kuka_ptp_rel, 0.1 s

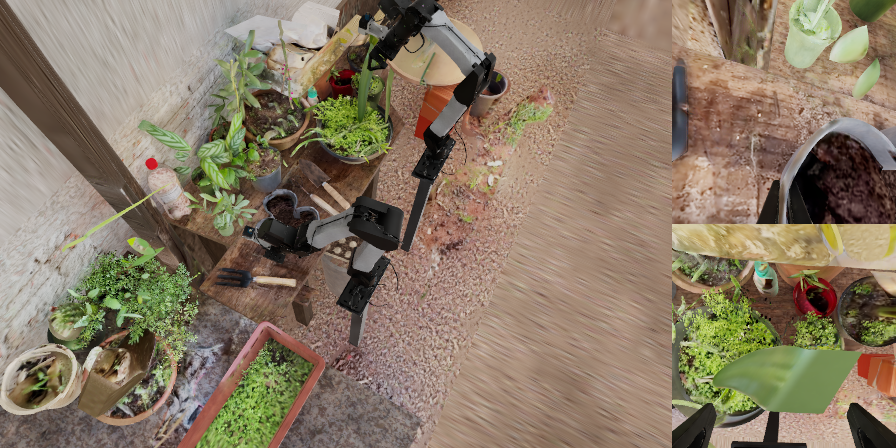R joints -12 76 97 -84 -7 -11, 273 -307 314, 47 3 -88, 2 -100 -2, 95. L joints 17 77 29 -2 13 -3, 317 328 57, 65 -3 -76, 19 -96 20, 7. Camera -176 762 1361, 23 -41 -88, -87 -49 0

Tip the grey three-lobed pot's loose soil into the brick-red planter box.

L: PTP_REL {A1 0.99, A2 -3.63, A3 0.49, A4 -4.49, A5 0.66, A6 0.87}
L: GRIP(0.0)
